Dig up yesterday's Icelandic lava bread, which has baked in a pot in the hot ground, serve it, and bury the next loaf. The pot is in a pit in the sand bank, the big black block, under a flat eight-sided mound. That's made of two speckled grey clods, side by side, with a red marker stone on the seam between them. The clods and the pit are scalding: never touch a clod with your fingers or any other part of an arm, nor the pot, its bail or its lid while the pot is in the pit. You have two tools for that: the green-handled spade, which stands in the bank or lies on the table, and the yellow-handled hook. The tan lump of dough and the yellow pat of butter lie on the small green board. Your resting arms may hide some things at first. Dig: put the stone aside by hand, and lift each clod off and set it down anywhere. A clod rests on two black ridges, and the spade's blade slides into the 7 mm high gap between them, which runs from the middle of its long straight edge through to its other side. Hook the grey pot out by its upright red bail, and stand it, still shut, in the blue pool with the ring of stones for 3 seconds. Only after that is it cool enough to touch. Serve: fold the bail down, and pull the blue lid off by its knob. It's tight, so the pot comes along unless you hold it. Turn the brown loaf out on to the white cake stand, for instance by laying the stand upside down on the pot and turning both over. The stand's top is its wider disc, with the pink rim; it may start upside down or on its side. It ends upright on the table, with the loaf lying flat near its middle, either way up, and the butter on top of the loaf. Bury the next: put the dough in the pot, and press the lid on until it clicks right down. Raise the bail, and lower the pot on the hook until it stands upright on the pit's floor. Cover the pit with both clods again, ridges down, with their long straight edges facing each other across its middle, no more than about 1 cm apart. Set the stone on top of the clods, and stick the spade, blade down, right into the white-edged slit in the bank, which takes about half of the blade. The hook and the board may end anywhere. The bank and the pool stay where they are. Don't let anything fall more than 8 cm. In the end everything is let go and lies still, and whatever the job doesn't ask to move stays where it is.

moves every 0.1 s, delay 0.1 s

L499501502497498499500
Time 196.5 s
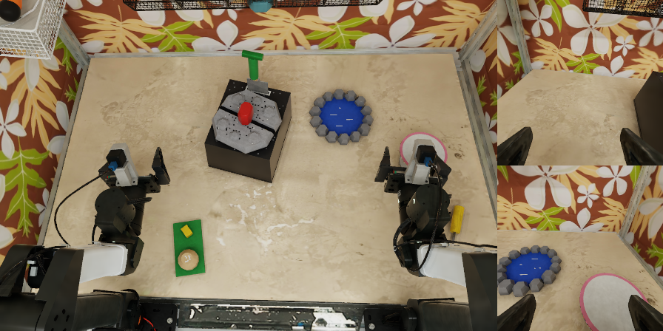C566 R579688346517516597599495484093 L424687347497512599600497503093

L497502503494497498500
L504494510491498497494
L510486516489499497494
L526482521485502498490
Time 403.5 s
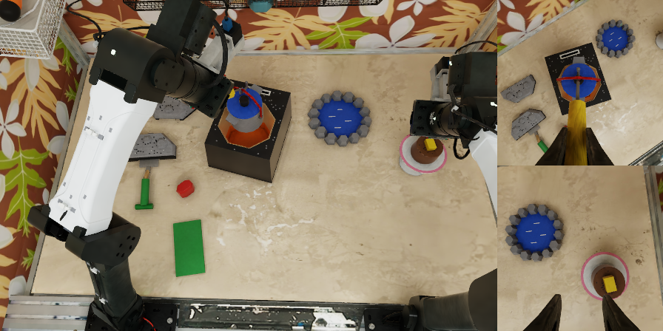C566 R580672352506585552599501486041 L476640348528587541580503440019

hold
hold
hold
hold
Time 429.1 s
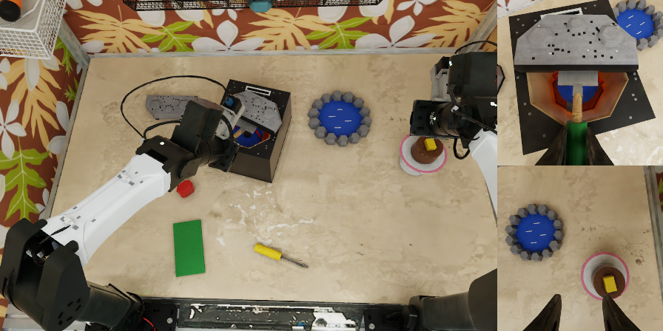C566 R580672353506585552599501486042 L477685347533578553584502445020

L498502498
L498502498
L498502498
L493504489495497503490
L487506480492495505490
L484504472492495504490
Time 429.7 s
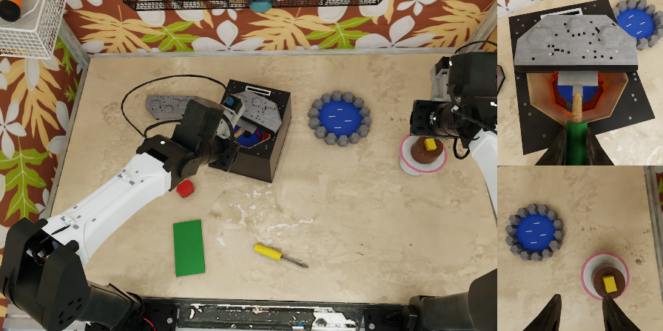C566 R580672353506585552599501486042 L477685346531579553584502446020

L481503466492496503490
L477503461493498503490
L476504460495499503490
L478502463497499501490
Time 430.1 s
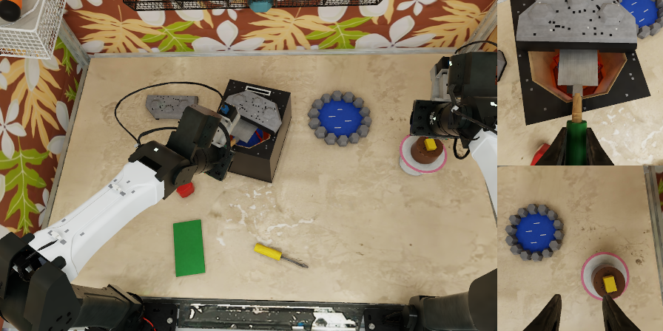C566 R580672353506585552599501486042 L472684338528582550585503447020

L479503463497499501490
L482501467499499500490
L484499471500499499490
L489499480
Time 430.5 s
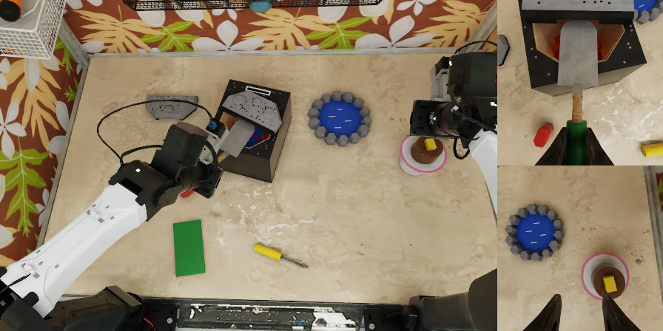C566 R580672353506585552599501486042 L466683329528583549585503447020

L493500489
L497500495
L498500497
L498500497
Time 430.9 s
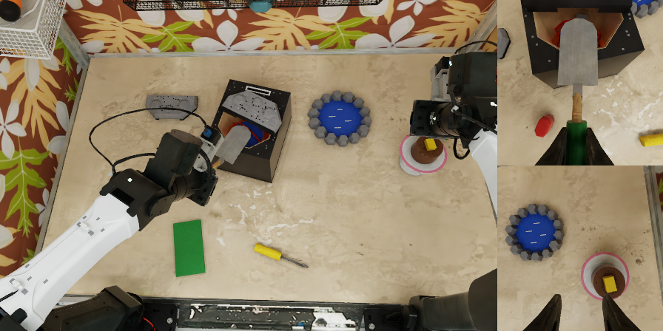C566 R580672353506585552599501486042 L465683326528583549585503447020

L498500497
L498500498
hold
hold
hold
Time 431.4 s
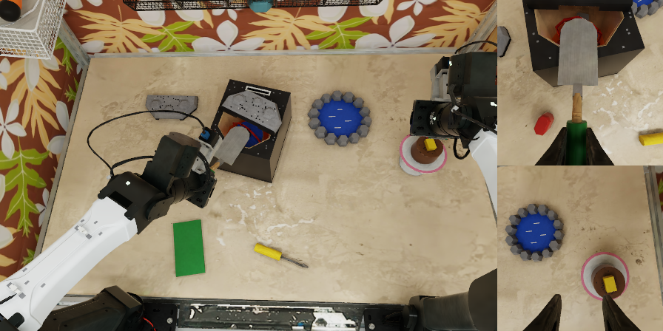C566 R580672353506585552599501486042 L465683326528583549585502448020

hold
L493492491498499501490
L487485481495498503490
L483474481495497503490
L482465487497495502490
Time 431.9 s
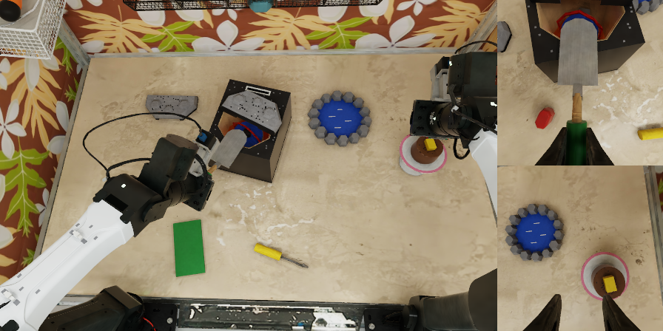C566 R580672353506585552599501486042 L462681322526585546586502449020

L473461506501489499490
L461462520504484498490
L446477526505479498490
L441489525505480497490
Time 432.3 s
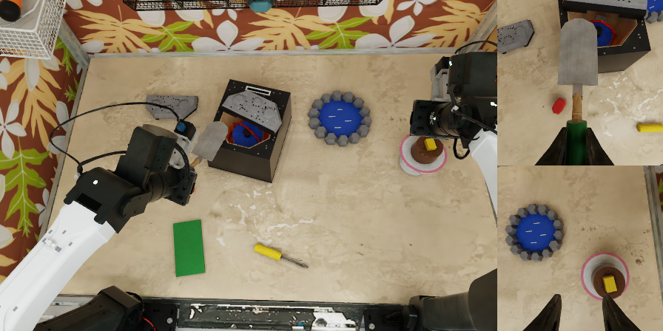C566 R580672353506585552599501486042 L451672326519584551593502463020

L444508524506482498490
L448523525507484498490
L462536527507489499490
L472539531509492499490
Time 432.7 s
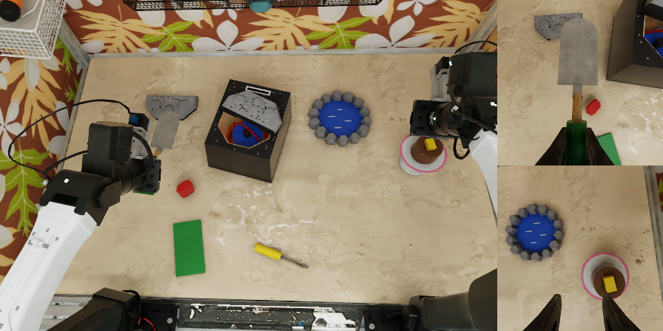C566 R580672353506585552599501486042 L432681330505584554599502487020

L484538534510496499490
L489538535509498499490
L494535534510500499490
L496531535510500499490
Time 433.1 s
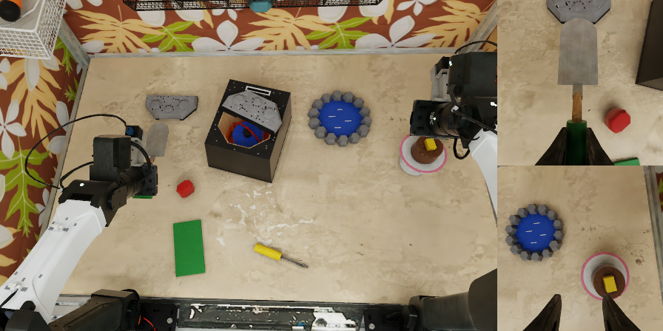C566 R580672353506585552599501486042 L427698335501584554600503494020

L499524531509501499490
L500519528506501499490
L501517523504502499490
L501520518501502499490
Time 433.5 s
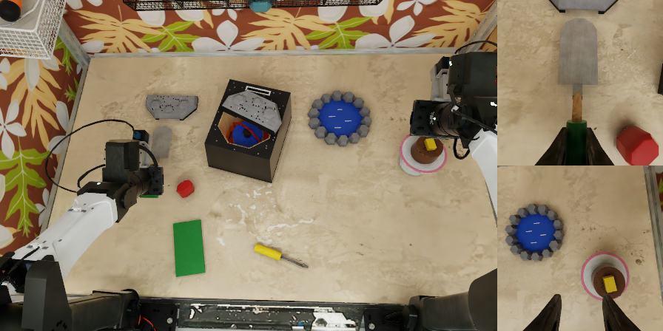C566 R580672353506585552599501486042 L426708340501584555600503494020

L500514513
L500507510
L500499510503502499490
L501498509503502499490
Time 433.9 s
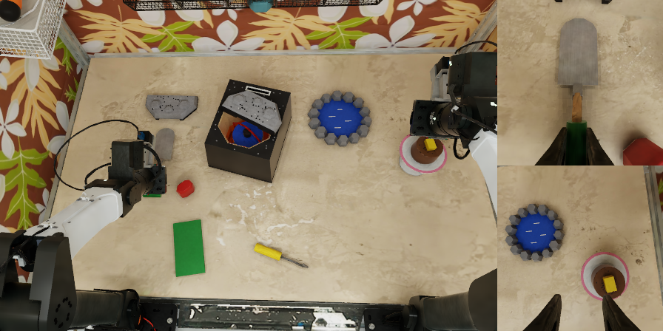C566 R580672353506585552599501486042 L426712341501584554600502494020

L500498508
L500499508
L500499507
L501498506
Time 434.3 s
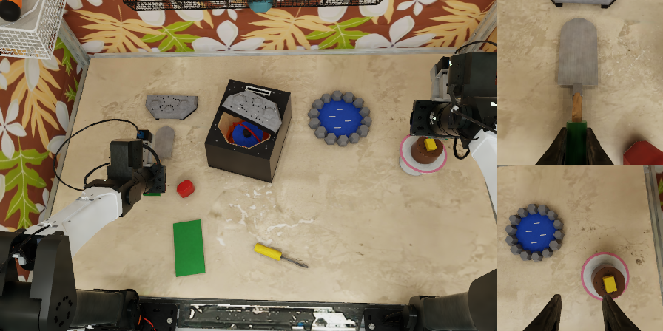C566 R580672353506585552599501486042 L426713342502584554600502493020

L501497505
L501496504
L500496504
L500497503
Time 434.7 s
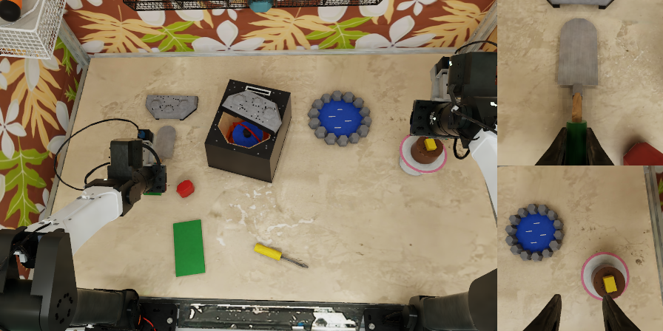C566 R580672353506585552599501486042 L427712342503584555600501492020

L500498502
hold
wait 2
L500505502498499501490
L500509505497499501490
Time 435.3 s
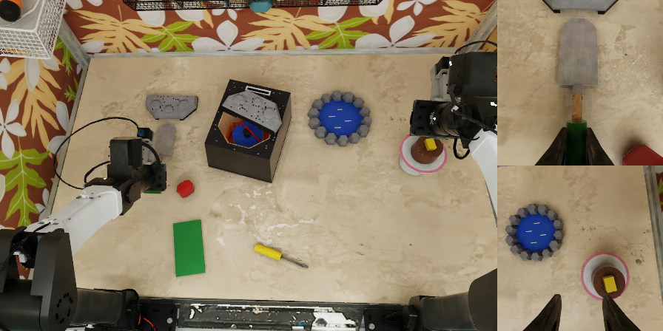C566 R580672353506585552599501486042 L427712343503583555600501492020

L500508509497499501490
L500504512
L501501514500500500490
L502500516501501500490
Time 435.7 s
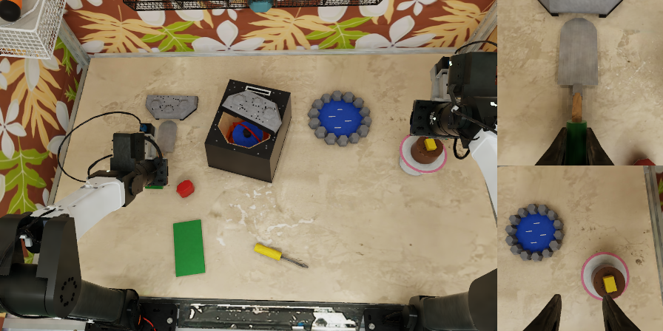C566 R580672353506585552599501486042 L427713348503584554600501492020

L502499520504501499490
L502498525507502500490
L502501523506502500490
L501505521504501500490
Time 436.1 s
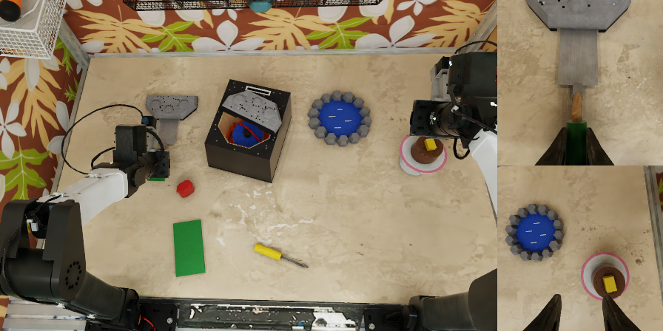C566 R580672353506585552599501486042 L428714354504582557600502491020

L500505521502500500490
L499504522500499500490
L499502523
L500502523500499500490
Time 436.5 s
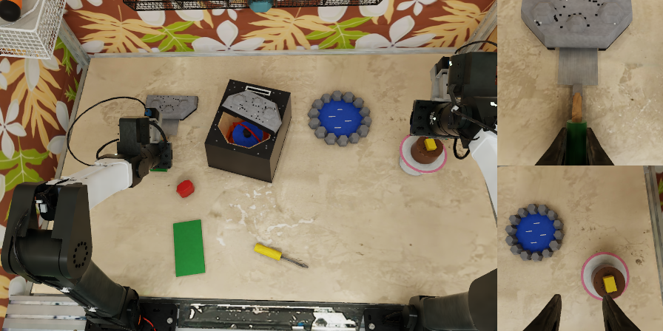C566 R580672353506585552599501486042 L428715362504581559600502491020

L500503513
L499504503
L499504497
L499503496
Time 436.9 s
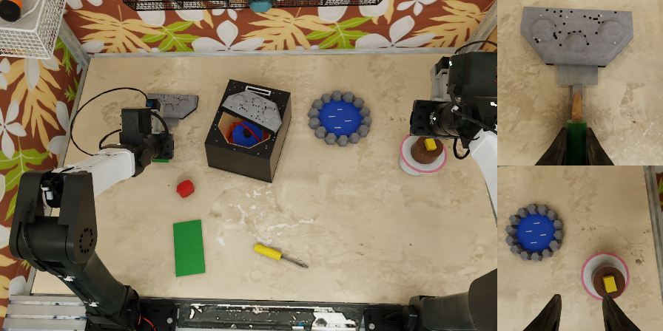C566 R580672353506585552599501486042 L428715366504580560600502492020

L499503496
L499503496
L499503496
L499503497
L499502498
L499501498
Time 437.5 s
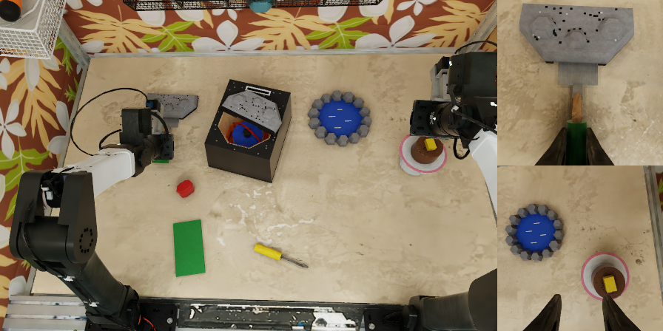C566 R580672353506585552599501486042 L428715366504581559600502492020

L500501498
hold
hold
L500501498
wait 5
L500496499501500500490
L500490500502500500490
L500484497503500500490
L500477495504500500490
L500467495506500500490
L500459498508500500490
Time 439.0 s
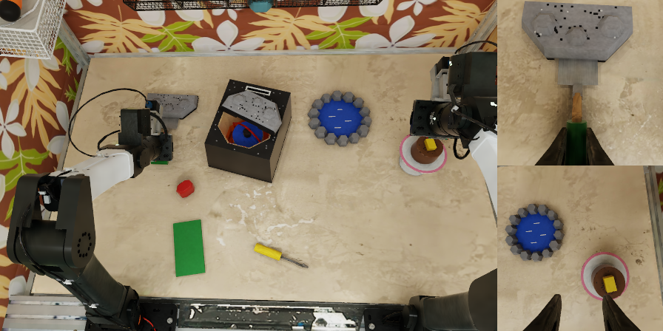C566 R580672353506585552599501486042 L428714364504581558600501492020

L501456498506501500490
L501456497504501500490
L504455497503502500490
L506450500504502500490
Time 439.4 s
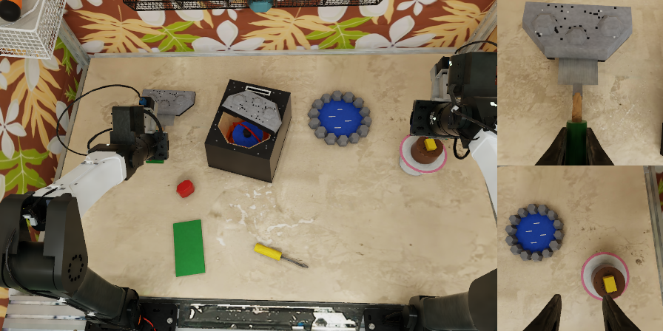C566 R580672353506585552599501486042 L428705361504581559600501492020

L510445500505504500490
L514444498505505500490
L518445492505507500490
L522447487505508500490
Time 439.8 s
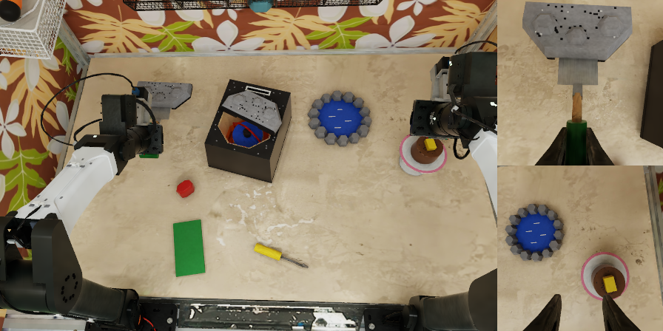C566 R580672353506585552599501486042 L429691359504581559600501491020

L527449479504510500490
L531450475504511499490
L537452469504513499490
L540456464504514499490
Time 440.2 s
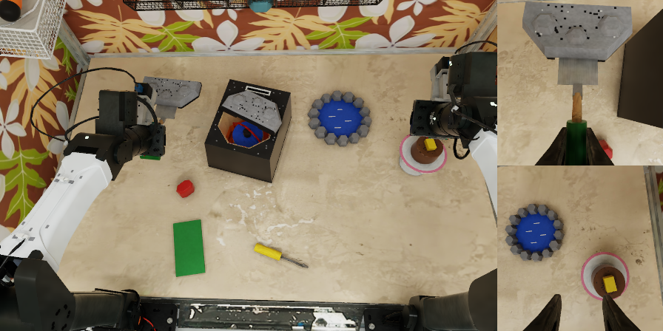C566 R580672353506585552599501486042 L435681352509581558599501484020

L542462462505513499490
L541466462506512499490
L542473463507512498490
L542481463507512498490
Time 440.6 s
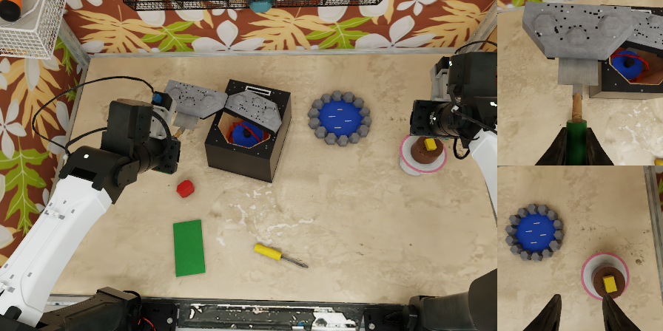C566 R580672353506585552599501486042 L451670337520579558594500466020

L541491466508513497490
L541497471508514497490
L528505484505509498490
L518508497504505499490
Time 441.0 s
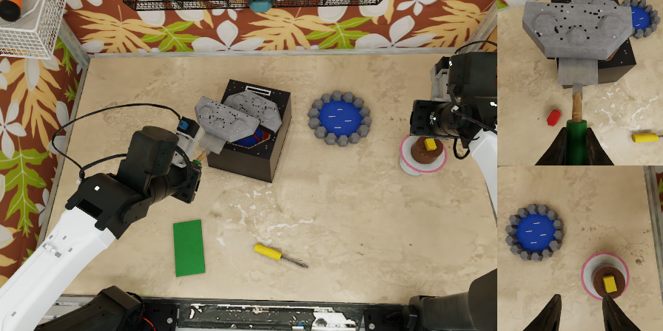C566 R580672353506585552599501486042 L462672323530579553587500451020

L511509507502502501490
L510511512500501502490
L511512514499501502490
L511509515500501502490
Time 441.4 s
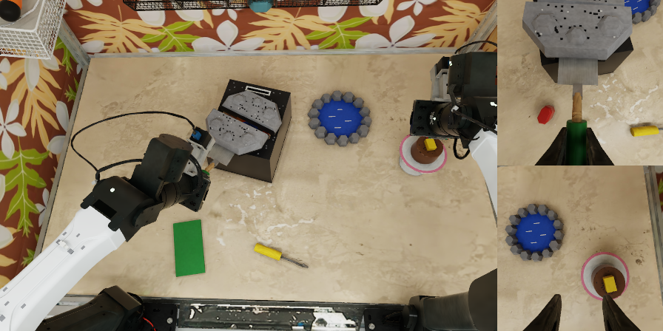C566 R580672353506585552599501486042 L463680322527584548587500450020

L510499514503501500490
L510491513506501498490
L508489511506501498490
L507489510506501498490
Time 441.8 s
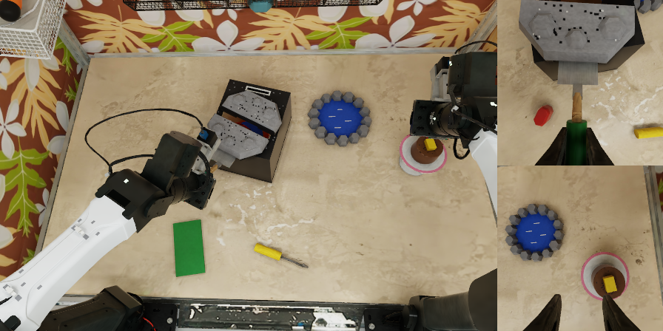C566 R580672353506585552599501486042 L464682323526585546587501450020

L507489510506501498490
L507489510506501498490
L506490509505501498490
L505491507504501499490
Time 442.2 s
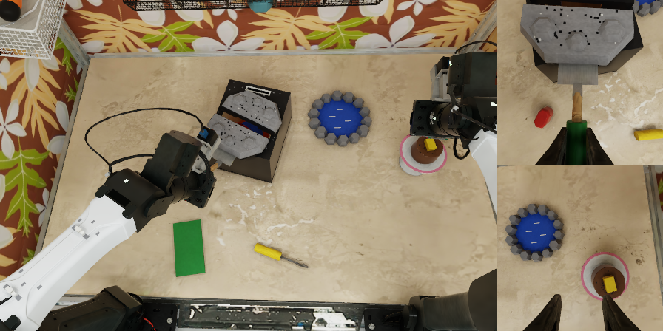C566 R580672353506585552599501486042 L465681325527584548587501450020

L504494504503501499490
L503496502
L501498501
hold
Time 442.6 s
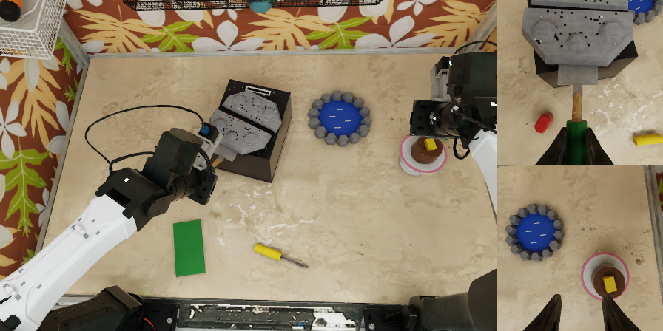C566 R580672353506585552599501486042 L466680326528582549587501450020

hold
hold
L501500502
L502501504499499500490
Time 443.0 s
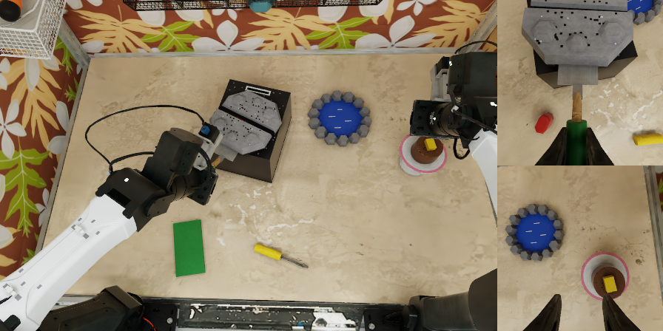C566 R580672353506585552599501486042 L466679326528582550586501450020

L502504505498499501490
L502507505
L501510503497499502490
L500512501496499502490
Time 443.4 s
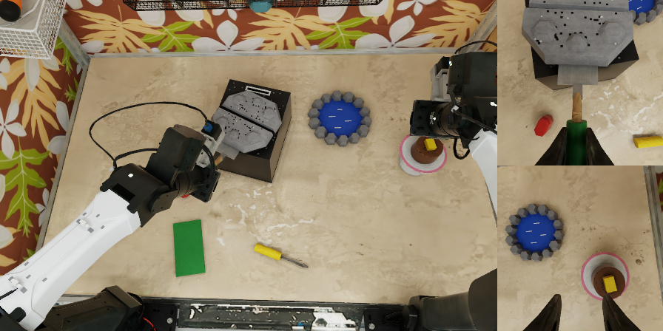C566 R580672353506585552599501486042 L467681328527583549586502450020

L500509500497500502490
L499505500
L499503499
L499503499
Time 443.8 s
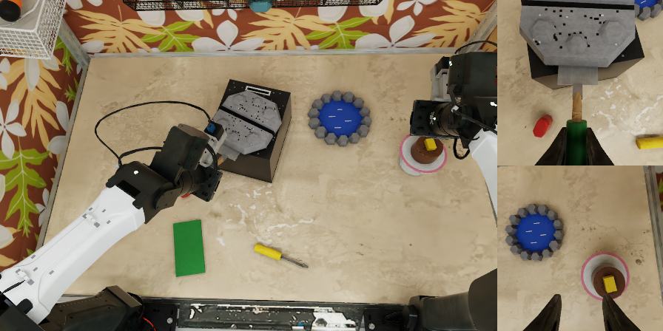C566 R580672353506585552599501486042 L467682328526584548586502450020

L499503498
L499504498
L499504498
L499503498
L498503498
L499502498
L499502498
L499502498
L499502498
L494503493498498501490
L490505487497498502490
L488505483498498501490
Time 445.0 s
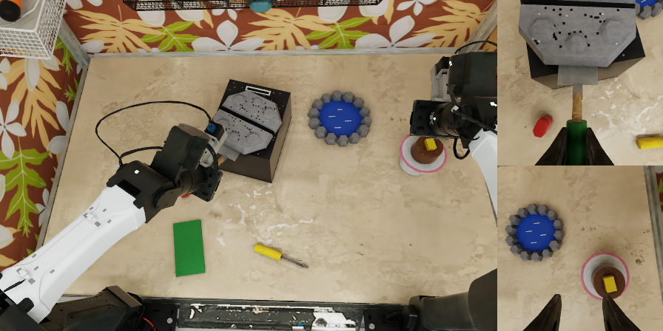C566 R580672353506585552599501486042 L467682328525585547586502450020

L486505479498498501490
L486505477498498501490
L487506478497498501490
L491505480498499500490
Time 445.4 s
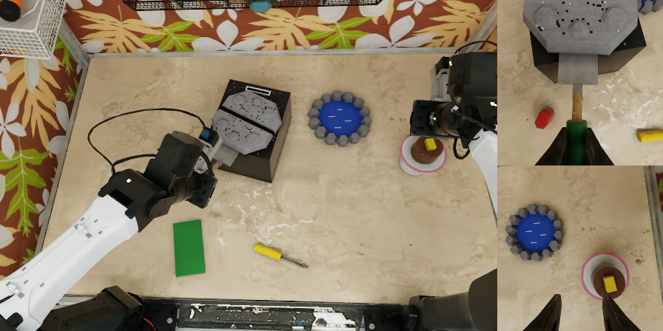C566 R580672353506585552599501486042 L464682323525585547587502450020

L493503482499500500490
L494504486
L495504490
L496504493
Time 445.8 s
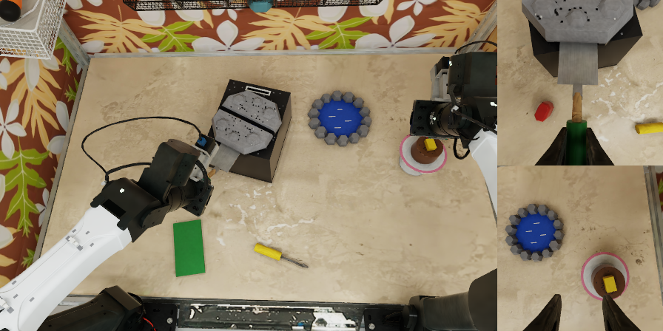C566 R580672353506585552599501486042 L463682320525585547586502449020

L497504494
L497504494
L497504494
L497504494
L497504496
L498504497
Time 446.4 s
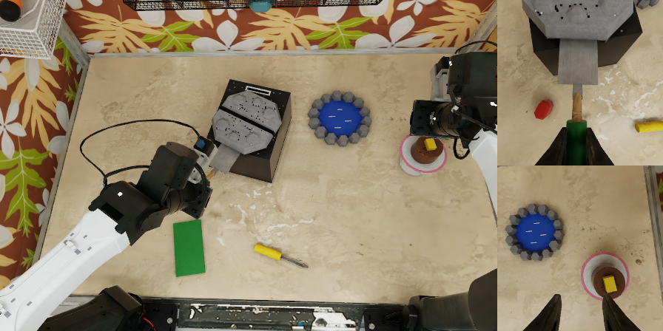C566 R580672353506585552599501486042 L462682319526584547586502450020

L498503498
L498503498
L498503498
L499503498
L499503498
L498503498
L498503498
L498503499
L499503498
L499502498
L499502498
L490505487497499502490
L482508476496497503490
L479507469497497503490
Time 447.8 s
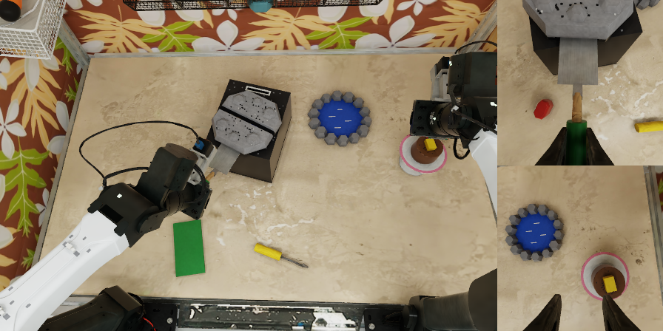C566 R580672353506585552599501486042 L462682319526584548587502450020

L479507467497498503490
L482503468496499503490
L483500470496499502490
L483488471495499503490
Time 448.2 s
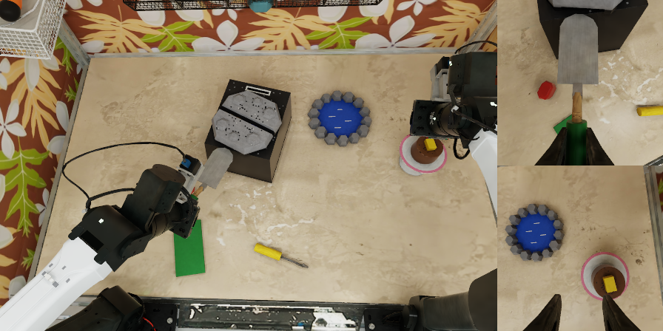C566 R580672353506585552599501486042 L454684307522587545587503452020

L486472476497499502490
L505450496505501497490
L523435514511502492490
L546432526513507490490
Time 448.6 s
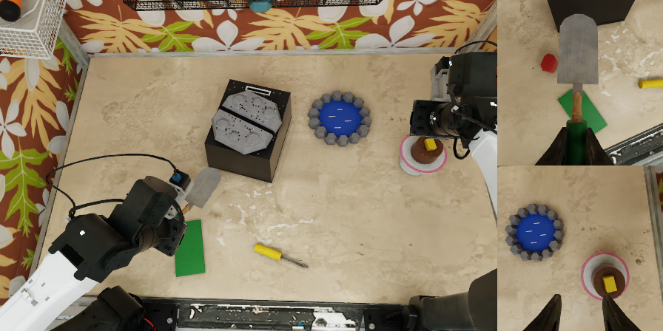C566 R580672353506585552599501486042 L452676301520589541587504450020

L562435531512510489490
L577444532512513489490
L584452533513514487490
L590465529513516485490
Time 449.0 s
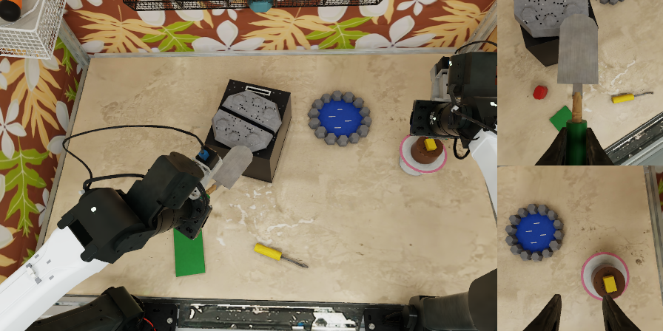C566 R580672353506585552599501486042 L471665306528587541579504438020

L595469528514518483490
L595485527514518482490
L594497527514518481490
L581513527514515481490
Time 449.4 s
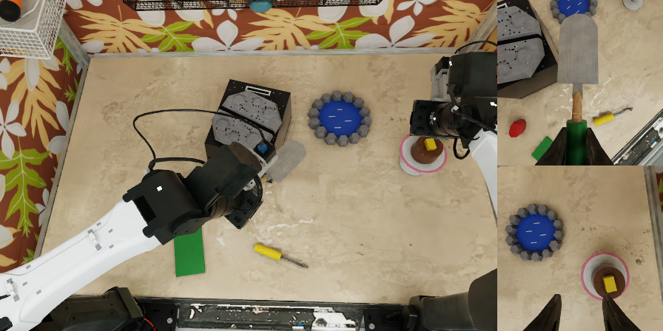C566 R580672353506585552599501486042 L494668311539583539568502427020

L570525526514513481490
L552538522513510483490
L542541521513508483490
L532539518513506482490
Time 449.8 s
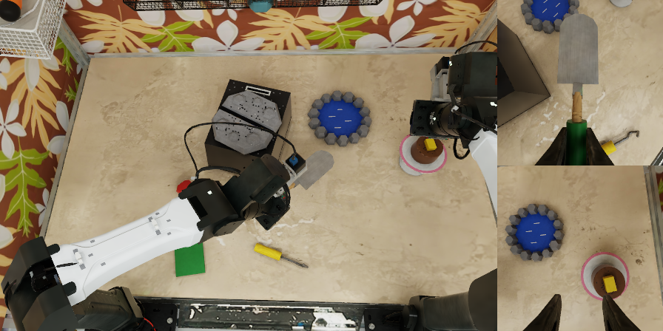C566 R580672353506585552599501486042 L503690313544581538562503422020

L527536517513504481490
L518530511510503486490
L511524507507502491490
L514509510505502492490
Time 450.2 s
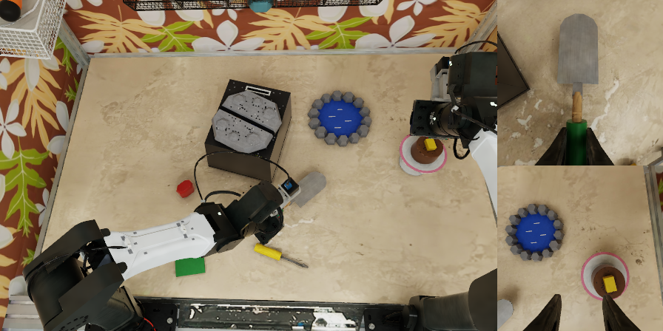C566 R580672353506585552599501486042 L500712311544582537561503421020

L518501512505501492490
L521498514504502493490
L520499514504501494490
L518497512503501494490
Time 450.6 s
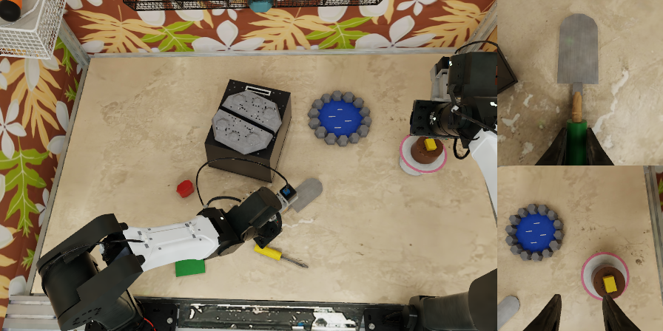C566 R580672353506585552599501486042 L501716311544582537561503421020

L515496510503502495490
L512496508502502496490
L512496508502502496490
L512495508502502496490
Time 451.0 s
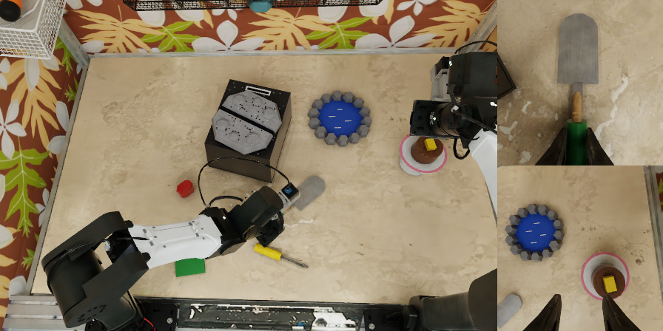C566 R580672353506585552599501486042 L502716312545581537561503421020

L511495508502502496490
L509495507502501497490
L507495505502501497490
L506495504
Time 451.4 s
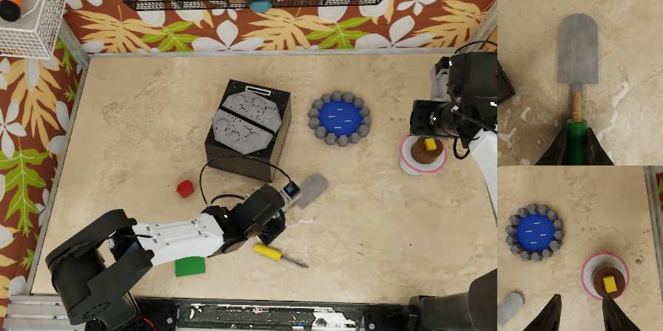C566 R580672353506585552599501486042 L503717313546580538560503420020

L505495503
L504495502
L504495502
L504495502
L504495502
L504495502
L503496502
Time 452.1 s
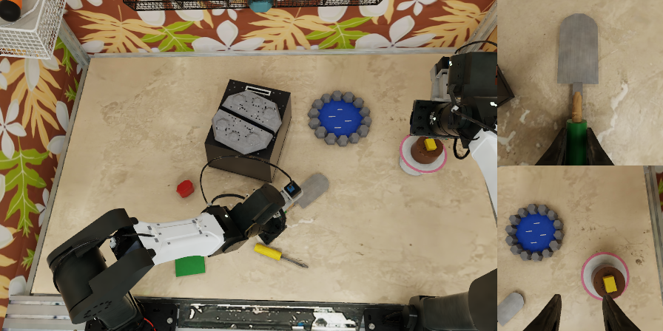C566 R580672353506585552599501486042 L504716313547580538560503420020

L502497502
L501498501
hold
hold
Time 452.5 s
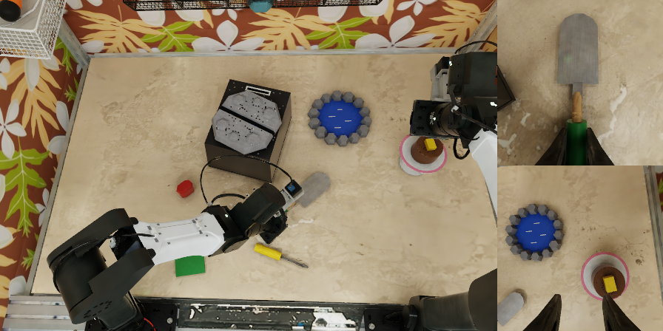C566 R580672353506585552599501486042 L504716314548579538560502420020

hold
R486507494495486493500 L500499500500500500529
R473514489491472487500 L500499500500500500529
R464515482488462484500 L500499500500500500524
